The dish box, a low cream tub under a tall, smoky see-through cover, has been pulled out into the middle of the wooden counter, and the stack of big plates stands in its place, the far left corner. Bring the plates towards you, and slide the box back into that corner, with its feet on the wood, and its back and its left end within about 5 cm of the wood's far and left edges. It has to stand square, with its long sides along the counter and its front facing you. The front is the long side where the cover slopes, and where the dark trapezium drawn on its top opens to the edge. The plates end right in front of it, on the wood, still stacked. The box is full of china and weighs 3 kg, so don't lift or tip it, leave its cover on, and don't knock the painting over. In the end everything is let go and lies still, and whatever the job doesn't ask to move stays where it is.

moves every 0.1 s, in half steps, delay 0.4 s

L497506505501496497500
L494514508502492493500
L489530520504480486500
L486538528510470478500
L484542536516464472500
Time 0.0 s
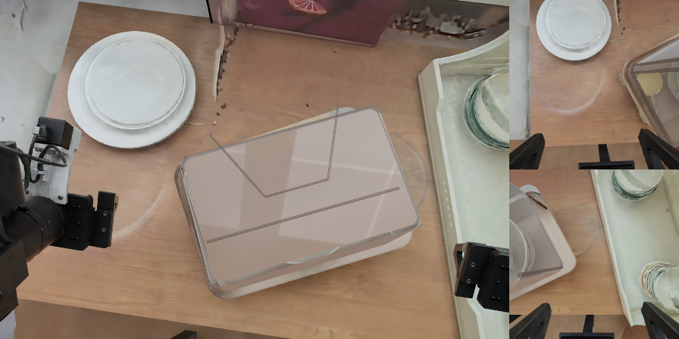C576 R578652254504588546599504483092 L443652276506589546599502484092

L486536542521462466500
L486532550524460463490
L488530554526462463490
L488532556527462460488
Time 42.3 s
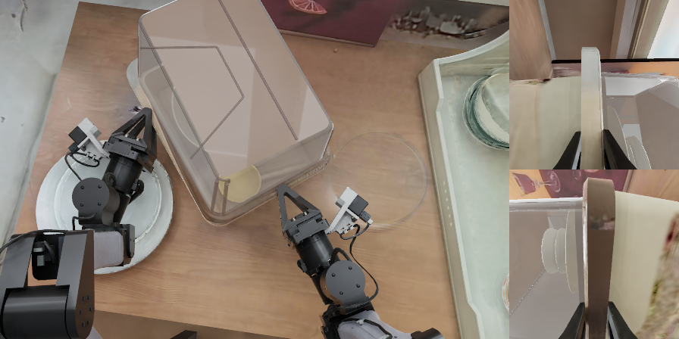C576 R512693285457502590503600499021 L452692322535498594497400499021

R517502493499506503490 L513504502494510502490
R532500509499512503490 L514506491494508502490
R545500524499516504490 L514508483493508504490
R555500544499512504490 L513512473491502505490
R563500560500508506490 L508514466489496505490
R558498578499500504490 L502518460487490506490
R556498592499494503490 L500520460485486505490
R545498603498488501490 L496520461483482505490
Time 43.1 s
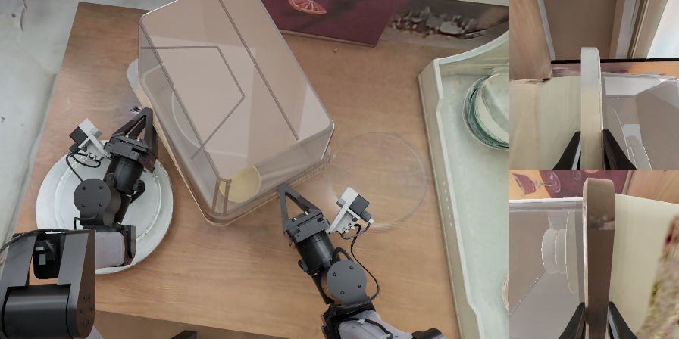C576 R513693286456502590503600499021 L453692322533498594497400498021

R535498606496486499490 L495520464483482505490
R523500606496484499490 L495522470483482505490
R511504601495484497490 L495522476481482506490
R500506602494486495490 L495522483481482506490
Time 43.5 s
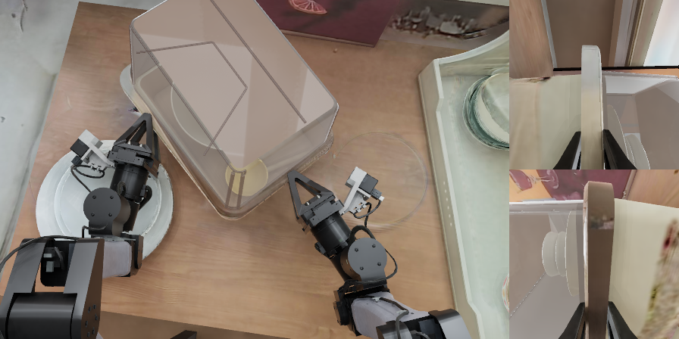C576 R518693297443500582501600501021 L451692318518498598497400499021

R492508601494486495490 L494522487480482504490
R482512596492488496490 L491524492480482504490
R474516592492490496490 L487528498480480504490
R469520587492492496490 L479528500482480503490
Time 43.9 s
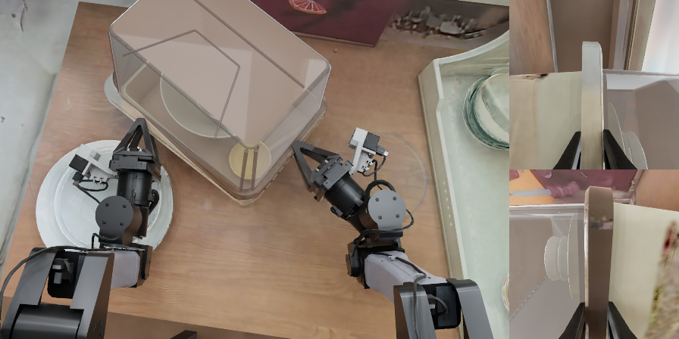C576 R518693308431500572500600501021 L449691317503499600497400499021

R460524586492492496490 L473530506482478503490
R450528581492494496490 L461528508482476503490
R440530577492496496490 L449530512482472503490
R430532572491498497490 L437532513482470503490
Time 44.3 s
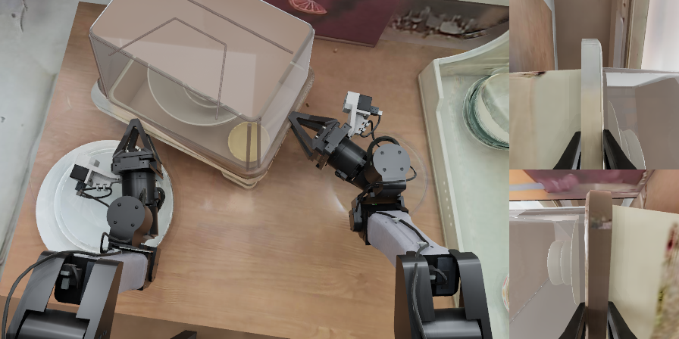C576 R516692320422499562500600501021 L446690316489500599496400499021

R420534567491500497490 L428530512482468503490
R412536559491502497490 L420528512482470503490
R401538552489502497490 L414528514482472503490
R392540544489504497490 L406526515484474503490
